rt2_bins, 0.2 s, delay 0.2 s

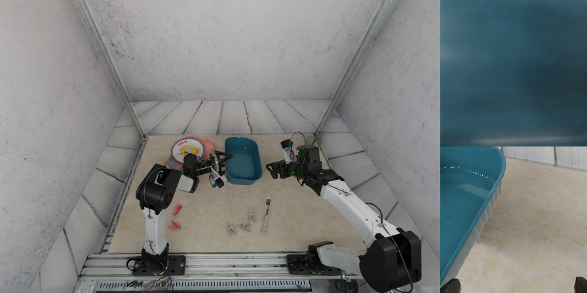R 347 -190 219, 70 37 -61, 39 -92 -11, 93. L 384 18 193, 24 -97 7, 3 -7 -100, 74. Camera -139 59 879, 67 0 -74, 0 -100 -1

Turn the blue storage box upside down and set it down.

0 129 129 132 120 104 142 1 128 132 138 124 128 128 107
